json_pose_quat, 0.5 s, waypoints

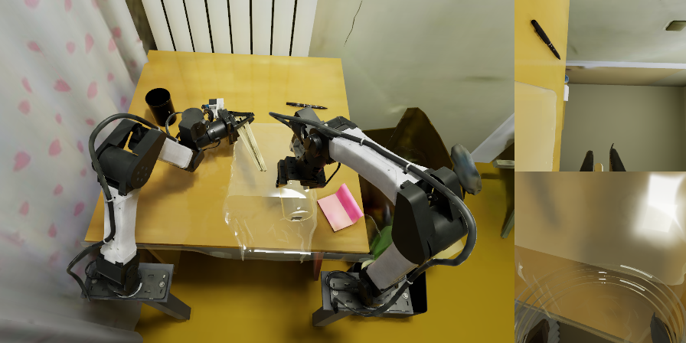R 254 -107 107, 0 29 -96, 12 -95 -28, 76. L 468 20 129, 54 -84 -2, 3 0 100, 10. Camera -147 -31 841, 51 2 -86, 5 -100 0
{"right": {"position": [0.254, -0.107, 0.107], "rotation": [0.144, -0.988, -0.060, -0.011], "gripper": 0.076}, "left": {"position": [0.468, 0.020, 0.129], "rotation": [0.673, 0.683, 0.210, 0.189], "gripper": 0.010}}

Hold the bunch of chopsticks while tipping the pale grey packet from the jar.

{"right": {"position": [0.296, -0.137, 0.084], "rotation": [0.132, -0.979, 0.156, 0.026], "gripper": 0.058}, "left": {"gripper": 0.000}}
